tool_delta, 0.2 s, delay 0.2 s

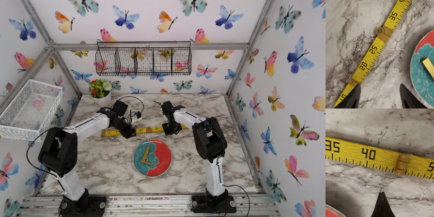R 49 845 500, -6 99 13, 95 1 33, 0. L -180 796 482, 33 92 23, 61 -2 -79, 63. Camera 884, 0 77 63, 100 0 0

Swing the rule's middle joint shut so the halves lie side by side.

R508501496497508507500 L500500500500500500499
